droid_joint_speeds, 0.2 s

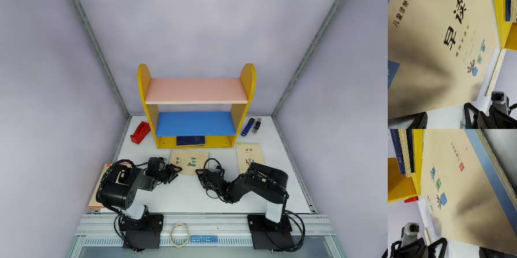R joints 60 110 29 51 15 100, 246 29 31, 65 59 -48, -37 -31 -88, 49. L joints -10 91 14 31 39 -60, 260 151 30, 43 -70 -57, 30 -48 83, 49. Camera -126 65 894, 64 -1 -77, 0 -100 1

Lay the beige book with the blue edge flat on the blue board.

[-0.35, 0.10, 0.09, 0.07, -0.34, -0.20, 0.45, -0.12, 0.16, 0.14, 0.06, -0.10, -0.11, 0.46]
